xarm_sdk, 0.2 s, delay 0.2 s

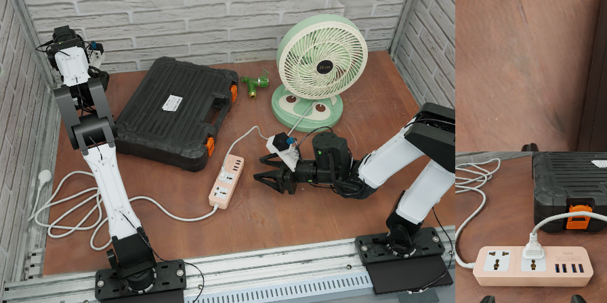R 207 -8 108, 43 85 -32, 89 -45 0, 47. L 535 401 111, 41 -13 -90, -29 -96 0, 0. Camera -449 174 993, 63 -9 -77, -14 -99 0
right.set_servo_cartesian([206.8, -7.7, 108.3, -179.2, -71.5, 62.4])
right.set_gripper_position(451)
left.set_servo_cartesian([535.0, 401.4, 111.2, 179.8, -25.5, -16.5])
left.set_gripper_position(0)

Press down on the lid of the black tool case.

right.set_servo_cartesian([208.7, -5.7, 113.5, -180.1, -72.5, 63.2])
right.set_gripper_position(453)
left.set_servo_cartesian([529.2, 397.2, 123.5, 179.3, -25.8, -18.2])
